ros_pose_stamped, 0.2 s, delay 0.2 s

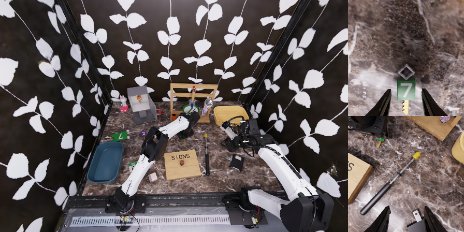R 269 -227 171, 46 33 -82, 57 -82 0, 47. L 400 -10 21, 20 6 -98, 33 -94 1, 45. Camera -131 74 873, 64 -2 -77, -1 -100 1
right_pose: {position: {x: 0.2692, y: -0.2275, z: 0.1711}, orientation: {x: -0.911, y: -0.287, z: -0.283, w: 0.090}}
right_gripper: {position: 0.0466}
left_pose: {position: {x: 0.3998, y: -0.0104, z: 0.0212}, orientation: {x: -0.980, y: -0.168, z: -0.105, w: 0.013}}
left_gripper: {position: 0.0455}

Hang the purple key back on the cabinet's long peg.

right_pose: {position: {x: 0.2693, y: -0.2274, z: 0.1713}, orientation: {x: -0.911, y: -0.287, z: -0.284, w: 0.090}}
right_gripper: {position: 0.0477}
left_pose: {position: {x: 0.3937, y: -0.0045, z: 0.0653}, orientation: {x: -0.980, y: -0.168, z: -0.105, w: 0.013}}
left_gripper: {position: 0.0456}
